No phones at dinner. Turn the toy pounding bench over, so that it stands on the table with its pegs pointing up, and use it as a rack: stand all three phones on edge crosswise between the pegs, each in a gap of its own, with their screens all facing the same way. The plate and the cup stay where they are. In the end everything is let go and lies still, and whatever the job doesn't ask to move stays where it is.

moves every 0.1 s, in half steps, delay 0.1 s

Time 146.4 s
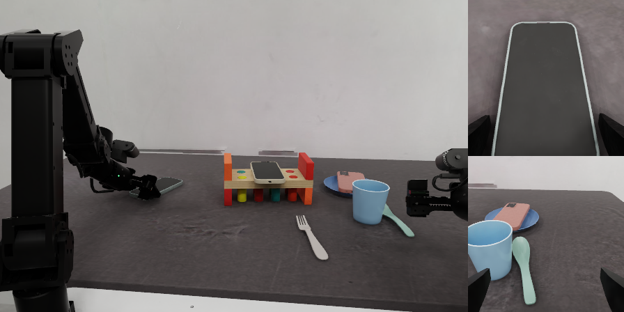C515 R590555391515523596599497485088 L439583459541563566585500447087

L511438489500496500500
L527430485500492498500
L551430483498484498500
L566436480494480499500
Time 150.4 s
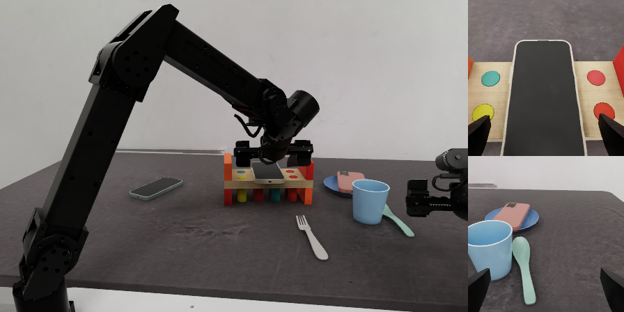C515 R590555391515523596599497485088 L519560443499562578600500501087

hold
hold
hold
L500512498
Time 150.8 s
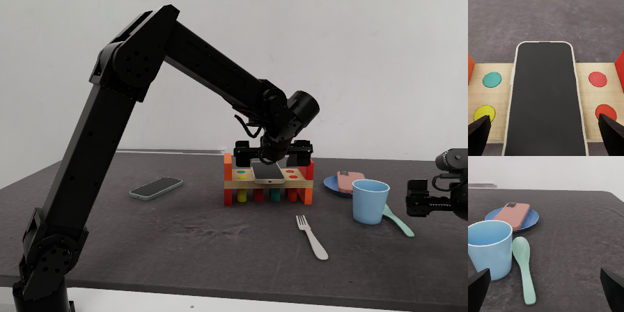C515 R590555391515523596599497485088 L519560443499562579600500502087

L500522496
L501526494
L502514496
L502510500
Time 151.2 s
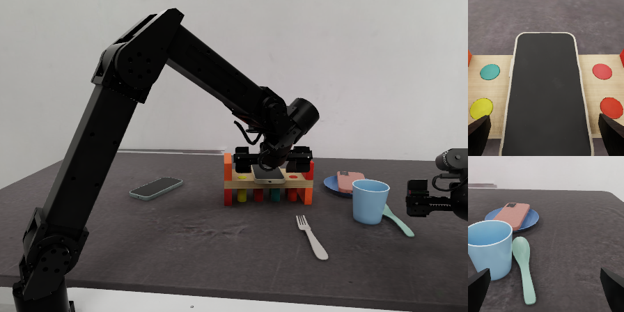C515 R590555391515523596599497485088 L519564442498562579600500502087

L500512502
L500516504
L500516504
L498514504
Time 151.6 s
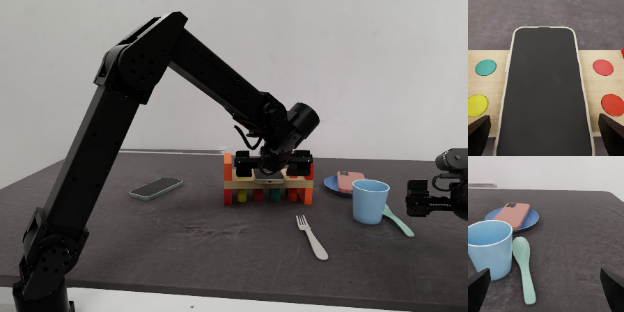C515 R590555391515523596599497485088 L519566443499561579600500502087

L498510504
L498506502
hold
hold
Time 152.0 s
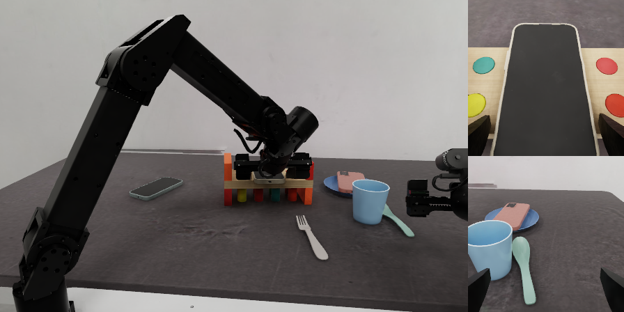C515 R590555391515523596599497485088 L519568443498561579600500502087

hold
hold
L500500500498500502460
L500500500498500500460
L500500500498500500460
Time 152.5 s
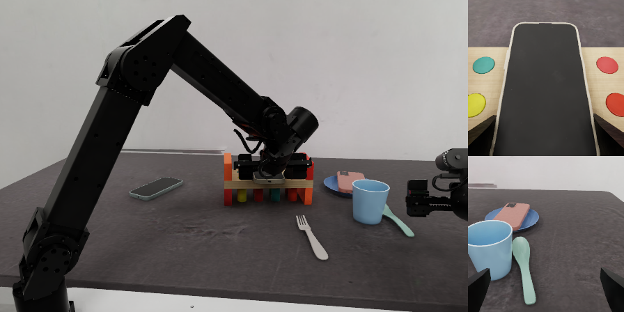C515 R590555391515523596599497485088 L519568443498562579600500502075

L500500500500500500460
L500500500500500500460
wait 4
R477498512499504510500 L500476500
R454498522500506520500 L500452500
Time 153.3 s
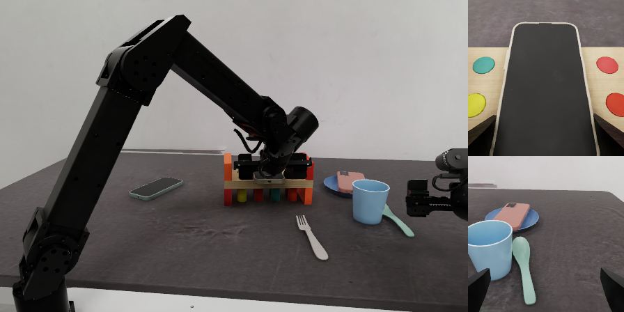C515 R589556392514524596599497486088 L519567443498562578600500502075

R447488529503514528500 L488438499502498500490
R447480535505518534500 L480426502508494497490
R451478533507518533500 L476432502508492499490
R449480535509516535500 L456442500512488501490
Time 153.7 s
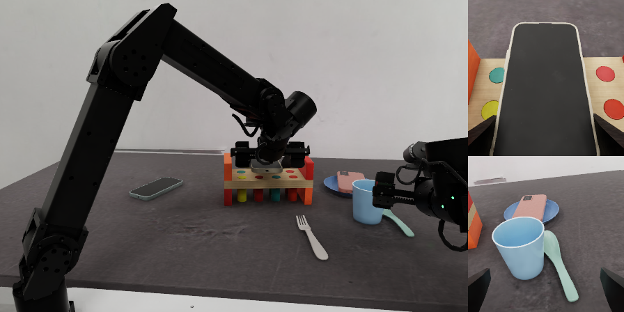C515 R576557398514530594597514481088 L516559442497564577600502502075

R443484538505516536500 L436448500514486503490
R445486537505514534500 L430450503516484502490
R447488537505514532500 L430452503516484502490
R445494537503514532500 L428454499518484500490
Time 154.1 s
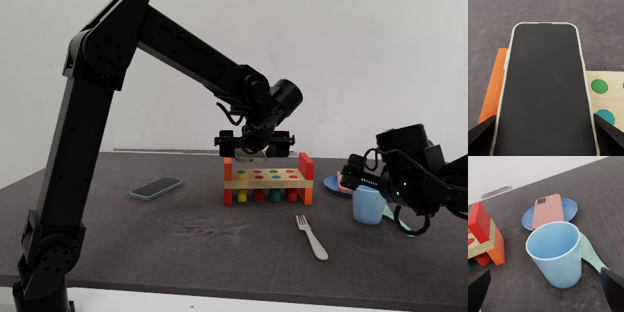C515 R565555405515532593591532474088 L504553441491561579600504509075

R443494538501512532500 L426456499518484500490
R445498537501512532500 L424456501518482500490
R443500538499512530500 L424458501518482500490
R443502536499512528500 L422460499518482498490
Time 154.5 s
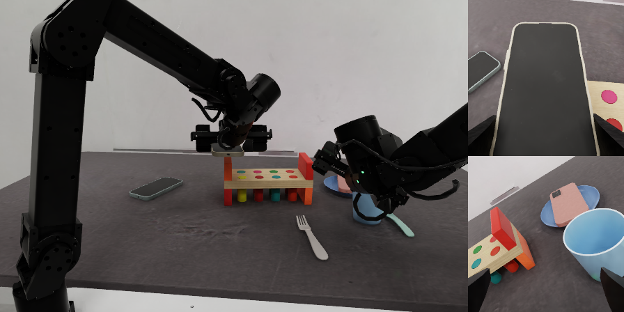C515 R555555411514535593583547469088 L492549439484557581599504516075

R445504535499512528500 L422464499520482496490
R447506537499514528500 L422466499520484496490
R447506537497514528500 L422466499518484496490
R451508535496512526500 L422466499518482496490
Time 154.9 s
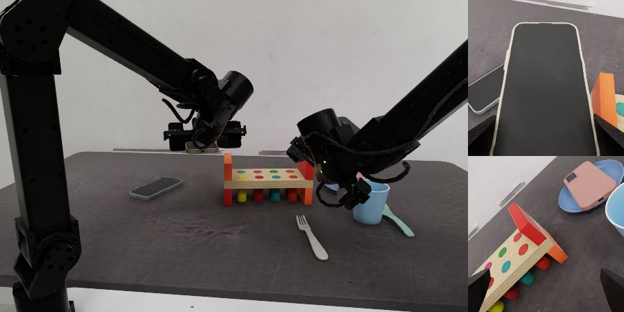C515 R543554419513538591570562464088 L477547438478553582597502525075

R453512535496510526500 L422468499518482494490
R451512535496510526500 L421472497518484494490
R453514533496508526500 L421472497517484492490
R457516532496508526500 L424474499517484492490
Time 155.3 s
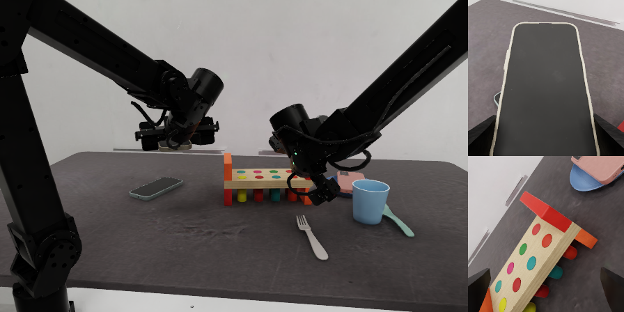C515 R533555427512541590555573459088 L462545437471548583594497535075

R457518532496508526500 L428476499517486492490
R463520532497508528500 L427478497517488490490
R467522529497508528500 L427478497517488490490
R473524529496508526500 L432476498517486490490
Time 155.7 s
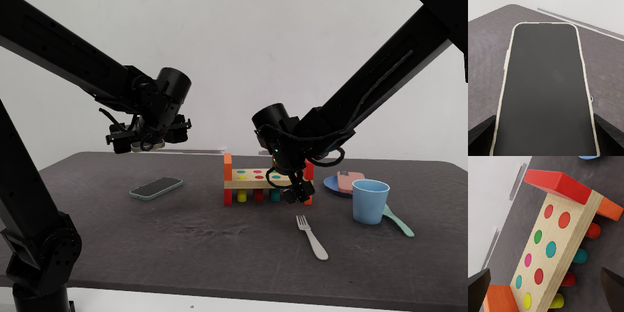C515 R525557433508544590538582457088 L446544435465545582590491543075

R479526530499506528500 L434476500515488491490
R485530530499506530500 L430476499517488490490
R487526529501504528500 L436478498515488493490
R487526529501504528500 L438476498516488495490
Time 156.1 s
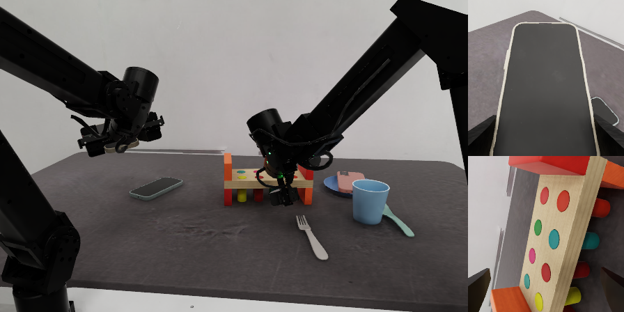C515 R521561439502545589518588455088 L431543434459543581584484551075

R485528532501506532500 L434474498517490492490
R489528527501504528500 L440474500518490494490
R493518515499502514500 L442472500518490494490
R498510504 L436474500518490494490
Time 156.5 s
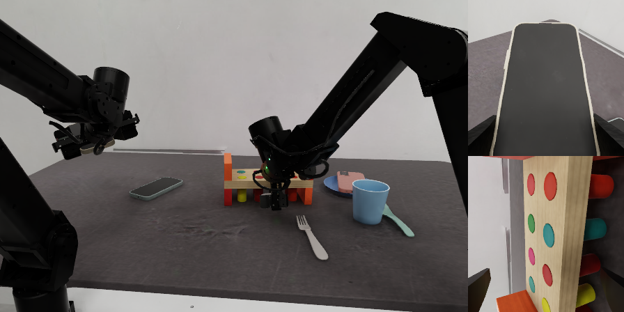C515 R519565444497544590502590456088 L418543432455541579579478557075

R500508500 L446472499516490496490
R500510500 L452470501516492496490
R500510500 L454470500516492496490
R500510500 L452470499516490498490
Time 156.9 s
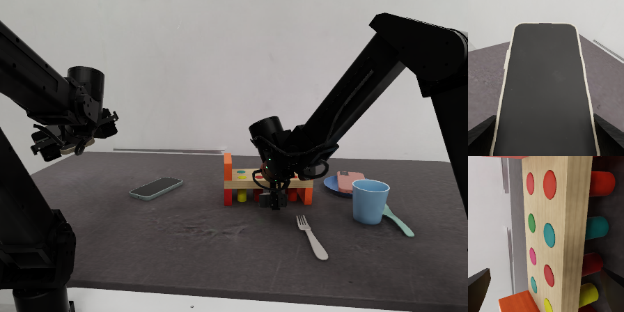C515 R519565444497544590501590456088 L407542431450540576574473562075

R502506500 L472472503514496499490
L478472504514498501490
L478472504514498501490
L476472504514496501490
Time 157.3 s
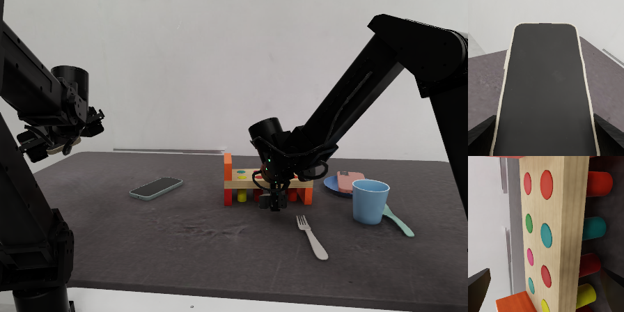C515 R519565444497545589502589455088 L402542430448540576571471564075

L480472504512496501490
L484472505512498501490
L484470505514498501490
L484468505514498503490
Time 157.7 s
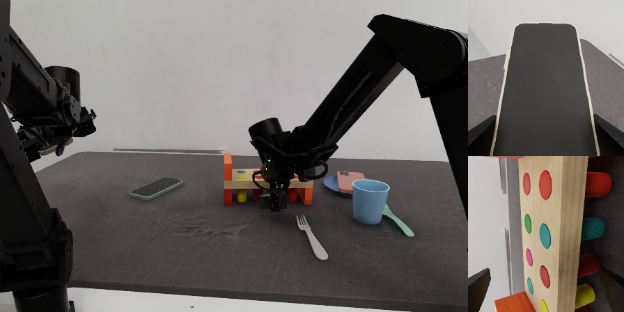C515 R519565444497545589502589455088 L398542429446540574568469566075

L484466505514498503490
L489468507514498503490
L495470509512500503490
L499468508512500503490
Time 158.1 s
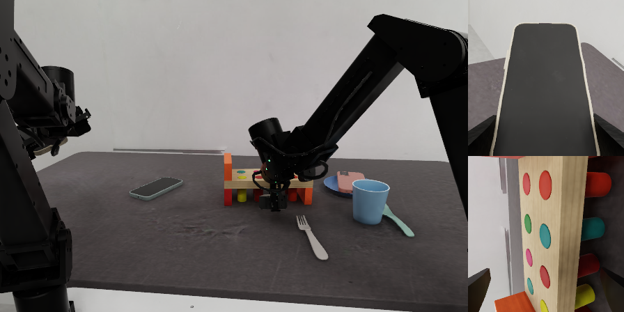C515 R519565444497545589502589455088 L396542429445539574567468567075

L499470508512500503490
L499470508512500503490
L499468508512500503490
L499474506510500503490
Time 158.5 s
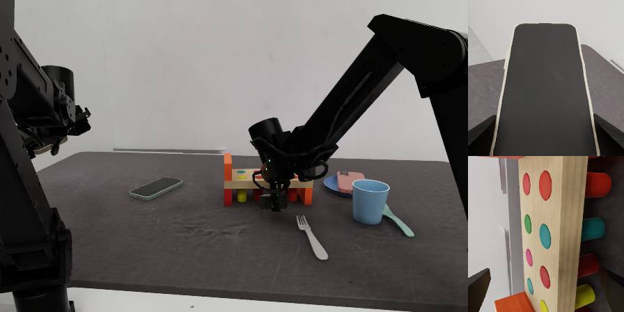C515 R519565444497545589502589455088 L396540430445537575568467566075

L500486504506500501490
L500494502
L500498500
hold
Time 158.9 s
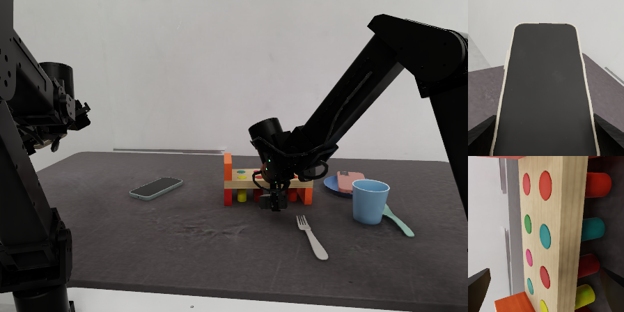C515 R519565444497545589502589455088 L395538430445534576568466565075

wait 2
R499500514508500501500
R500500526514498503500
R501496528518498502500
R500494516512498503500
R497498512508498501500
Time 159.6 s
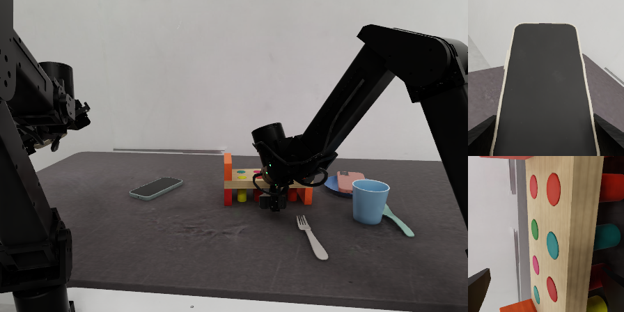C515 R519565448496537593501593463088 L395538430445534576568466565075

R499500512508498499500
R497500514508498499500
R498496516508498501500
R496496516508498503500
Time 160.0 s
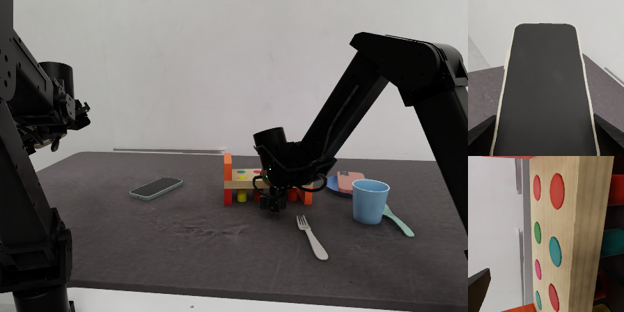C515 R519566451496534594502594466088 L395538430445534576568466565075

R497498514506498501500
R497496508
R496496502
R496498500
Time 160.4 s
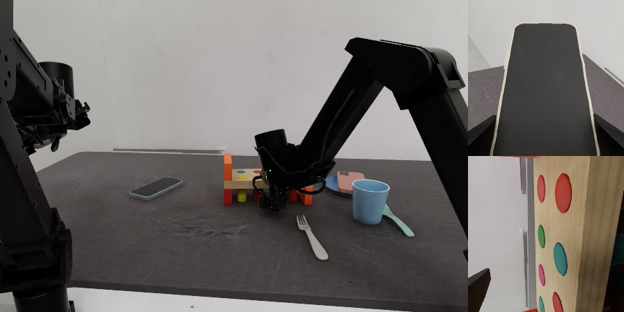C515 R519566452496532595501595468088 L395538430445534576568466565075

R496498500
R496498500
R496498500
hold
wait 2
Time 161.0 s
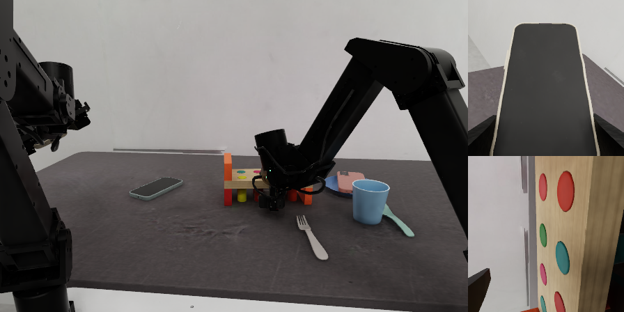C515 R519566453495531595501595469088 L395538430445534576568466565075

hold
R500500498500500500460
R500500498500500500460
R500500500500500500460
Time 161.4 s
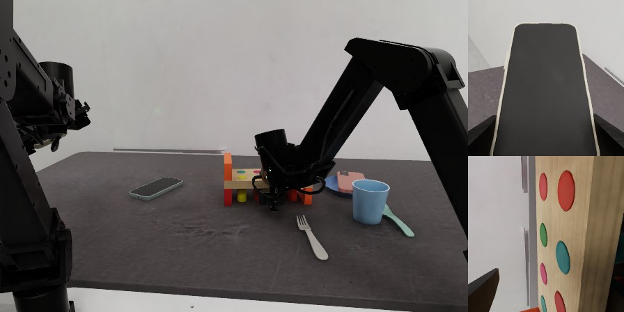C515 R519567452495532595502595468056 L395538430445534576568466565075

R500492502502502502460
R500490502504502502460
R502490502504502502473
R502490502504502502479
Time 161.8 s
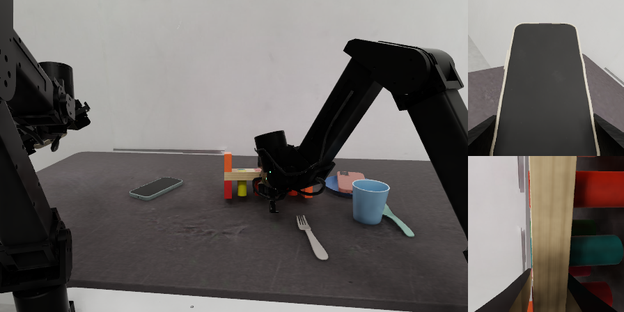C515 R519567452495532594502595468022 L395538430445534576568466565075

R502492502502502502479
R500494502502502502479
R502478502
R502462502
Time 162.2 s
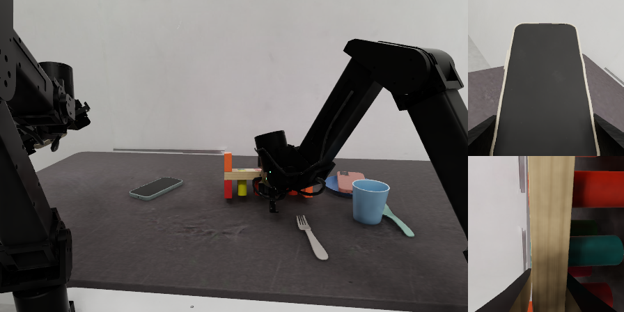C515 R519567452495532595502595468022 L395538430445534576568466565075

R494440503504504500490
R487424507506508501490
R471412517513520505490
R460412522516528504490
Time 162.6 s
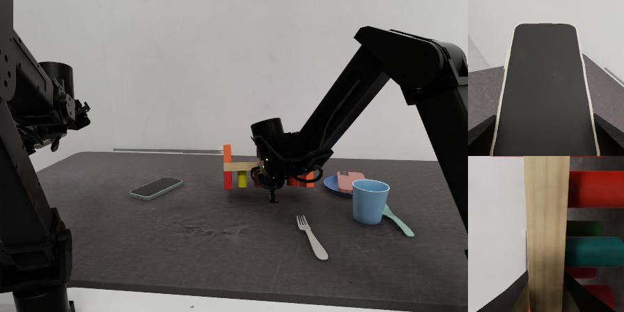C515 R518559453500532595503595468020 L395538430445534576568466565075

R458426520516532504490
R463440518512534503490
R483464512500514458490
R502480504488494415490
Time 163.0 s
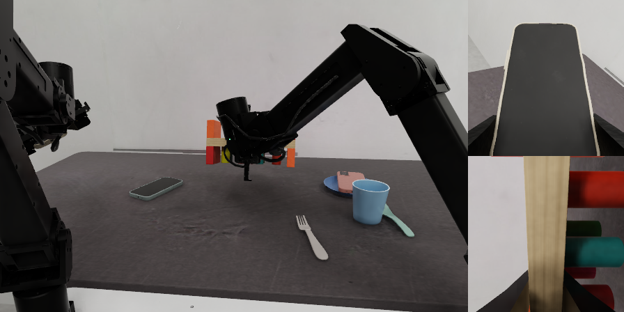C515 R508546456515524596501597476020 L395538430445534576568466565075

R512492503481482387490
R508492503479478381490
R504490504479478383490
R504490504479478383490
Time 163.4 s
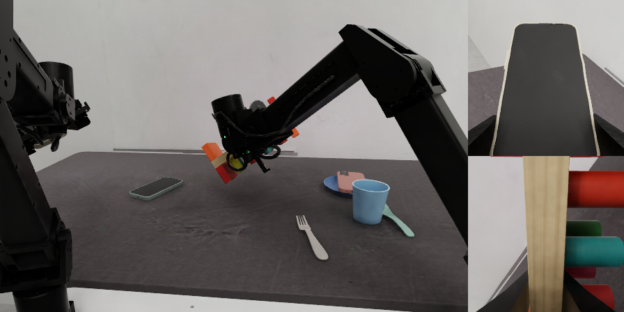C515 R508546456519523595570565470020 L395538430445534576568466565075

R504490504479478381490
R502488504479476381490
R502486504479476383490
R502486504479478383490
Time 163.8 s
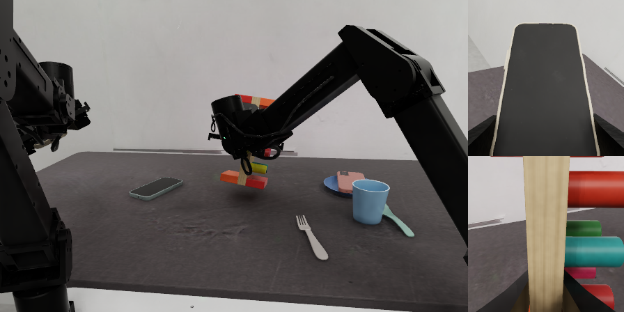C515 R508547456519523595598503479020 L395538430445534576568466565075

R500484504479476383490
R500484504481476383490
R500484504481476385490
R500484504481476385490
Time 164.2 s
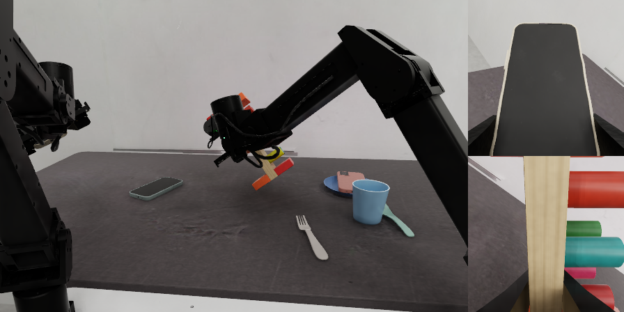C515 R508548456520523595567426504020 L395538430445534576568466565075

R500484504481478387490
R500484504481478387490
R491496507487492431490
R481506512494508474490
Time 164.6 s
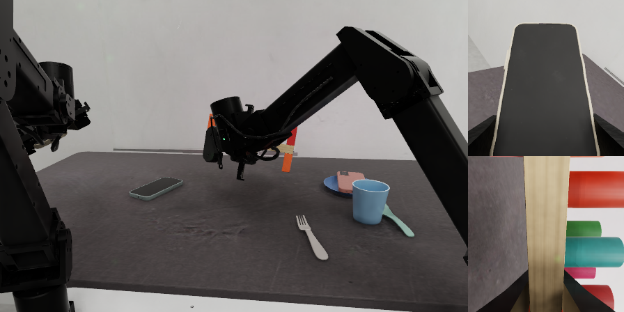C515 R508549456521522595505402522020 L395538430445534576568466565075

R469522515494522501490
R461536516493530507490
R469542511495530509490
R484542505497526506490
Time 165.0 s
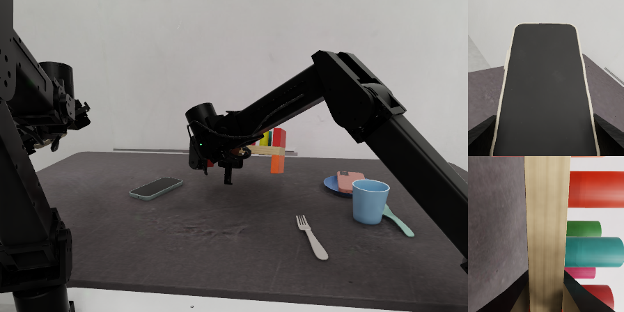C515 R501556460531527591506404526020 L395538430445534576568466565075

R494530505500522504490
R504510504504520504490
R510502501506516501490
R512500499508512501490
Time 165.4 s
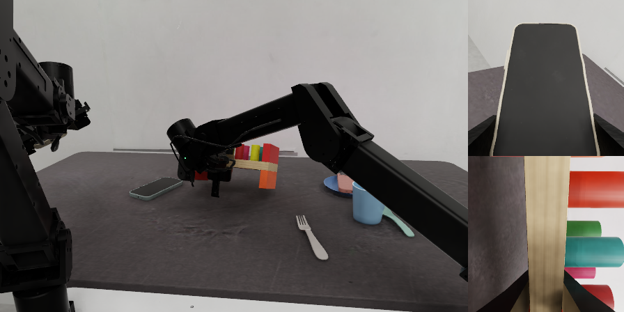C515 R497565460538532587510405531020 L395538430445534576568466565075

R512502499508510501490
R512500501510508501490
R512502501510508501490
R510498499508508499490
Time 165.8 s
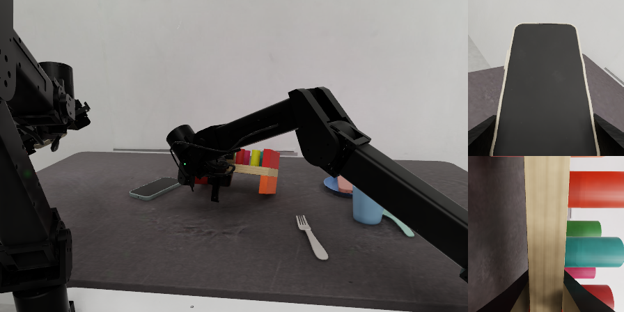C515 R497567460539532587511405530020 L395538430445534576568466565075

R508500499506508499490
R510502499506508499490
R510502499504506500490
R510500499504506500490
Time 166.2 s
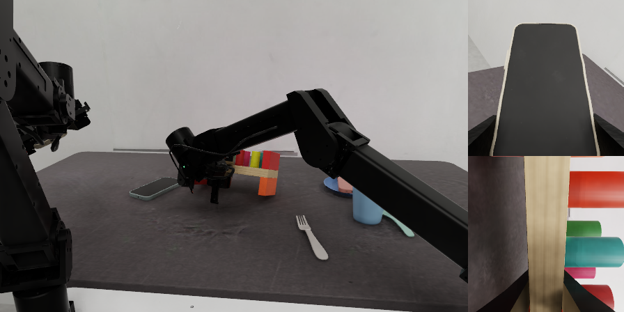C515 R497568460540530587511405528020 L395538430445534576568466565075

R508500499504506500490
R510500501504506500490
R510500499504506500490
R508500499
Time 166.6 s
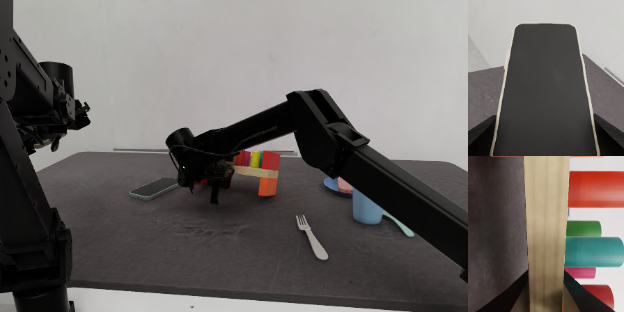C515 R497568460540529587511404527020 L395538430445534576568466565075

R506500501
R504500502
hold
hold
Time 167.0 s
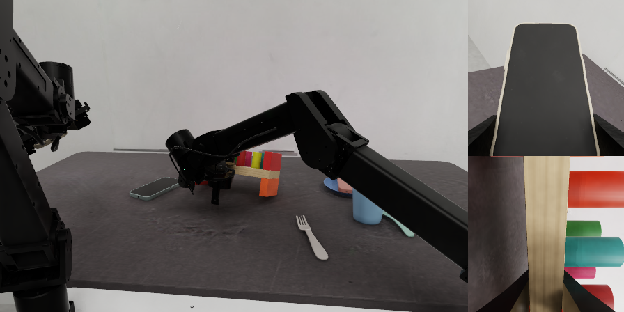C515 R498568460542528586511404526020 L395538430445534576568466565075

hold
R500500502500500500540
R500500500500500500540
R498504500498498500540
R498510500494496499540
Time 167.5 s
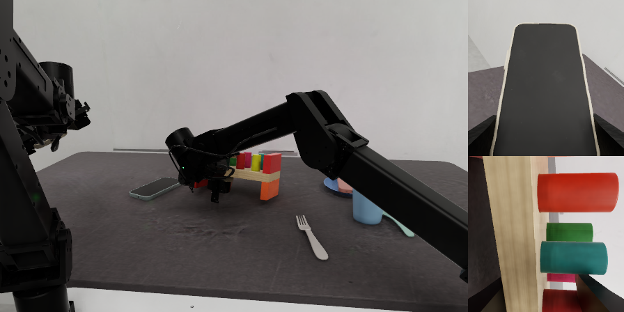C515 R498567460543527586513404524061 L395538430445534576568466565075

R498508500494496499526
R498508500496496498512
R494508497496496498500
R492506497
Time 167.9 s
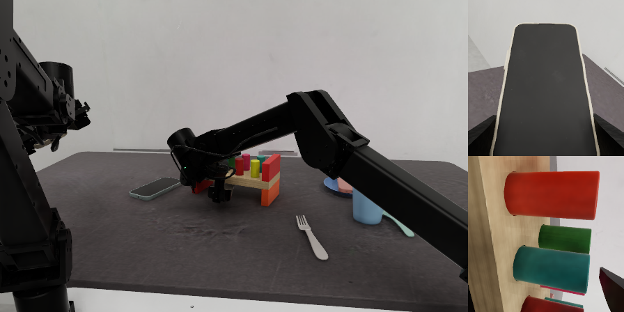C515 R499567461543528586512404525087 L395538430445534576568466565075

R494504497
R496502498
hold
hold
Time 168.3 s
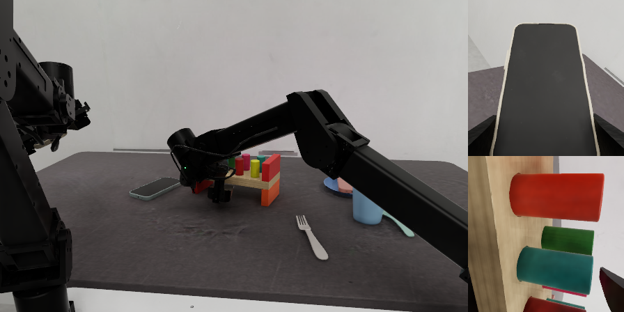C515 R499567461542528586512404526087 L395538430445534576568466565075

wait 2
R490500477 L524502504499510492490
R480498454 L547506508500520482490
R472494434 L563510512500526474490
R471488428502502504500 L568512514499528470490
R487490449 L549508507500520478490
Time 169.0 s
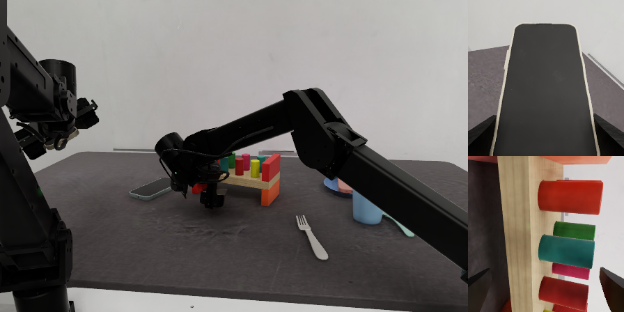C515 R493568452541529586511404527087 L403539431458539582571458557075

R520480460507508511500 L547506506500518480490
R551466463512514521500 L549502507500520480490
R553460465514516525500 L551500509500522480490
R553462467517514527500 L551498509502522480490
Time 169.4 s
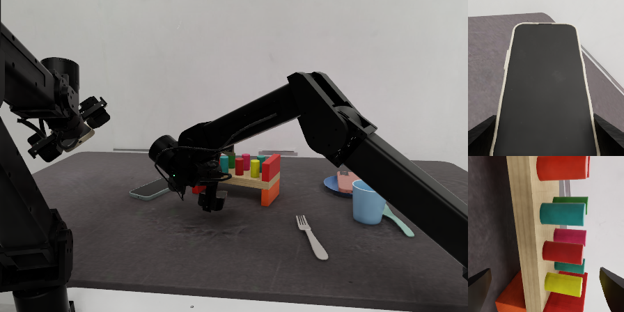C515 R497563442542530585522405523087 L413540433476544586571447547075

R561470466515514527500 L551498507502522478490
R559468470517514527500 L551496507502522478490
R562470472517514529500 L551496507500522478490
R568474471517516531500 L553494507502524478490
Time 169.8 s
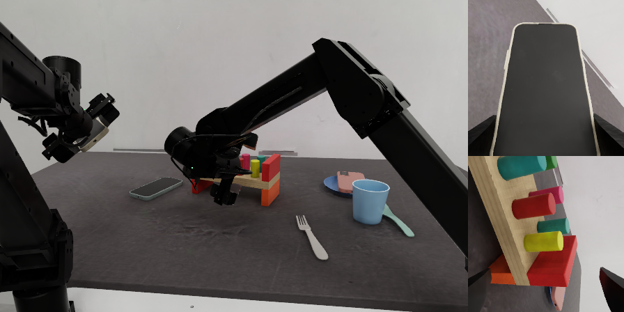C515 R507559436544531585535408515087 L421540434490545589569439539075

R564478476517514529500 L551494505502522480490
R564482476517512529500 L553492507502522480490
R568486473517512531500 L553492507502524478490
R562488476517512529500 L549490507502524478490
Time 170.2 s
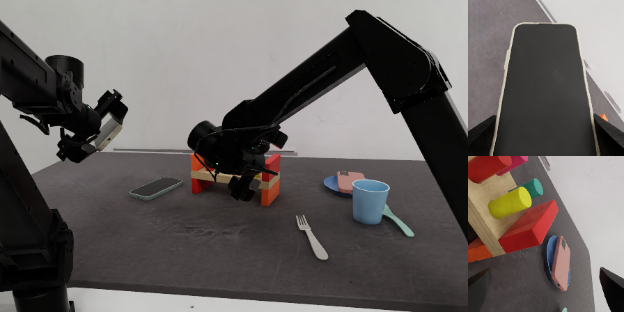C515 R519555431545531584550414504087 L429540435507545589565430530075

R562492478517512529500 L551488507504524478490
R566496476517512529500 L553484507504524478490
R562494478517512529500 L551484507504522480490
R564494480517510529500 L551484505504524480490
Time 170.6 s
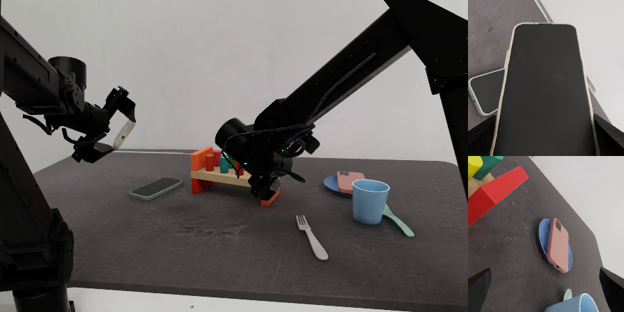C515 R533554425546531583565425492087 L439539436527542587557421521075

R570494479517510531500 L553484507506524477490
R565492482515510529500 L553484505504524480490
R563490486515510529500 L555484505504526478490
R569490487515510529500 L559488504504528476490
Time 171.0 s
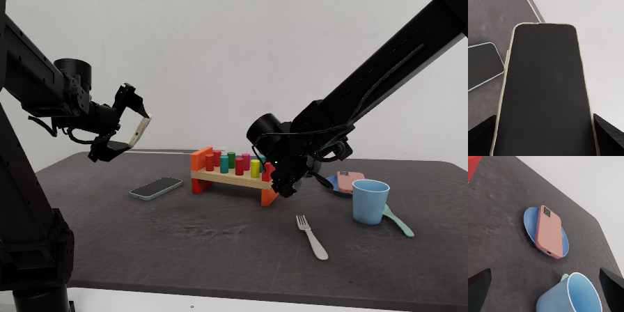C515 R544553422546532583575436483087 L446538437541537583550414514075

R557490491512510525500 L553488503504524480490
R556486495510508525500 L556488501504524478490
R566484496511508527500 L562494502504528474490
R554486499510508521500 L552496499502524480490
